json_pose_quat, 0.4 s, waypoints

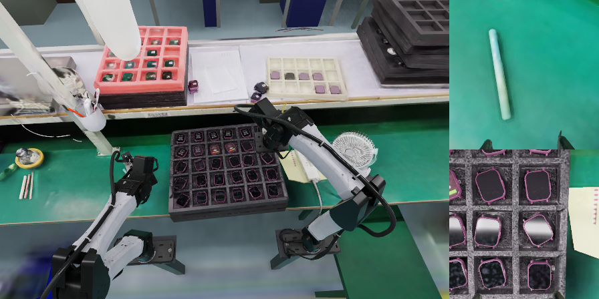R 281 -148 243, 36 0 -93, 4 -100 2, 45. L 252 329 105, 55 36 -75, 52 -86 -3, 41. Camera -155 7 934, 53 -1 -85, -5 -100 -2
{"right": {"position": [0.281, -0.148, 0.243], "rotation": [0.005, 0.983, 0.021, 0.183], "gripper": 0.045}, "left": {"position": [0.252, 0.329, 0.105], "rotation": [0.107, -0.903, -0.246, -0.334], "gripper": 0.041}}

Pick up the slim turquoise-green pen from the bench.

{"right": {"position": [0.298, -0.029, 0.226], "rotation": [0.007, 0.979, -0.037, 0.202]}, "left": {"position": [0.248, 0.341, 0.091], "rotation": [0.146, -0.853, -0.336, -0.372], "gripper": 0.038}}
